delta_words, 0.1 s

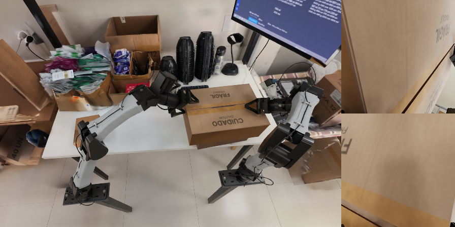R 363 659 473, -62 64 46, 79 48 39, 92. L 70 635 458, 79 60 14, 60 -80 5, 92. Camera 907, -2 83 55, 100 3 0

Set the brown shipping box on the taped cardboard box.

R left 2 up 14 away 9 tipaway 3 ccw 1 tipleft 5 L right 37 up 12 near 19 tipaway 3 cw 3 tipright 3
